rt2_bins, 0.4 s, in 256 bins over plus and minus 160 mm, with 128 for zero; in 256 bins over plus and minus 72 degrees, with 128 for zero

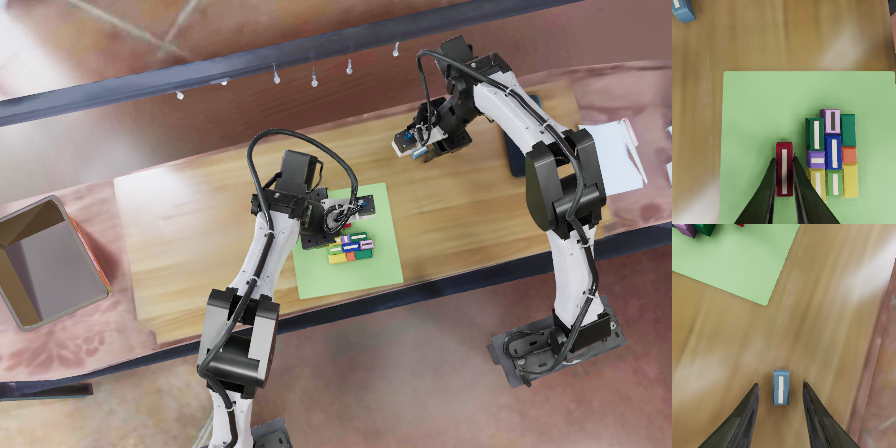R 425 -205 22, -8 48 -87, 98 17 1, 41. L 345 -6 17, -10 -48 -87, -98 19 1, 15. Camera 79 91 1304, 20 -7 -98, -35 -94 0

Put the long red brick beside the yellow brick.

0 125 125 117 125 131 127 142 127 129 122 129 129 128 234
